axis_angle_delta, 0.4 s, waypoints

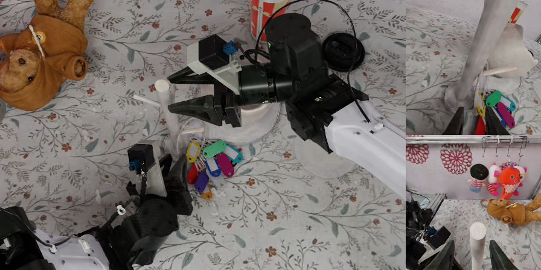R 308 66 247, -3 98 -19, 100 3 -2, 46. L 262 82 67, 90 -25 -35, -15 -94 29, 24. Camera -12 -3 893, 37 4 -93, 2 -100 -4

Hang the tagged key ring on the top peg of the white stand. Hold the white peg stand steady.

right position: 0.7 1.3 -0.1; rotation: 0.26 -0.21 -0.94 2.2; gripper: 4.0
left position: 1.2 -0.4 -0.3; rotation: -0.09 -0.48 -0.87 1.1; gripper: 2.4
